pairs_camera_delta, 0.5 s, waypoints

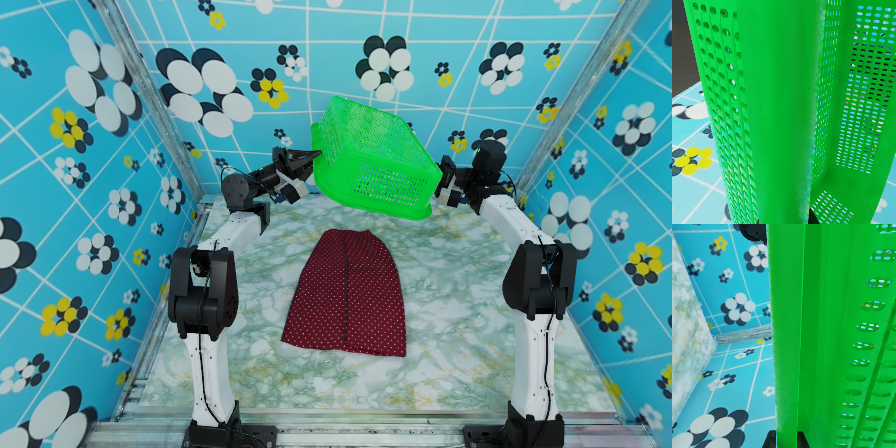R 199 -120 761, -100 -2 -3, 3 -78 -63, 9. L -39 -149 660, 92 -37 -12, 35 69 63, 16. Camera 797, -1 -64 -76

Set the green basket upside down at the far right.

R: position x=-2 y=-20 z=+4 rotation rx=+9.3 ry=+2.6 rz=+2.8 grip=-9 | L: position x=-2 y=+1 z=+2 rotation rx=+9.9 ry=+0.0 rz=-1.2 grip=+43
